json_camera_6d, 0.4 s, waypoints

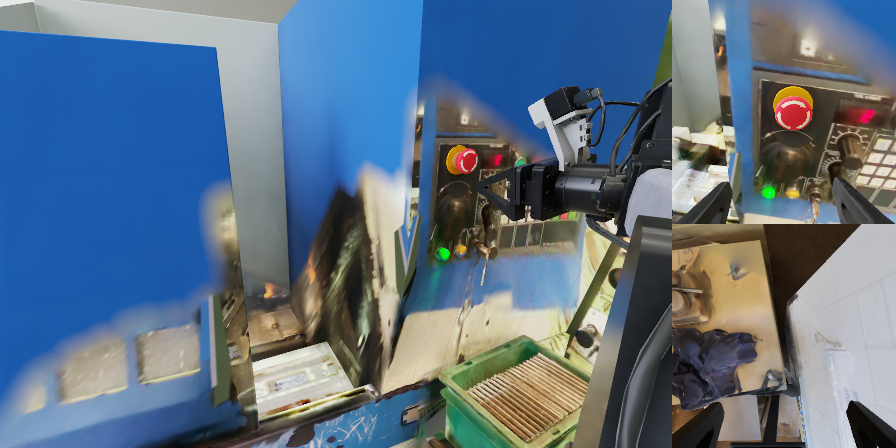R 646 227 -337, 47 81 35, 24 26 -93, 92. L 244 -63 472, -43 -21 88, 89 -24 38, 76. Camera 450, 0 -96 -28
{"right": {"position": [0.646, 0.227, -0.337], "rotation": [0.849, -0.524, 0.072, 0.241, 0.261, -0.935], "gripper": 0.092}, "left": {"position": [0.244, -0.063, 0.472], "rotation": [-0.130, -0.949, -0.288, 0.894, -0.237, 0.379], "gripper": 0.076}}

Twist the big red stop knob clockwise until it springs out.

{"right": {"position": [0.646, 0.227, -0.337], "rotation": [0.849, -0.524, 0.072, 0.241, 0.261, -0.935], "gripper": 0.092}, "left": {"position": [0.246, -0.081, 0.489], "rotation": [-0.157, -0.928, -0.338, 0.903, -0.273, 0.332], "gripper": 0.076}}
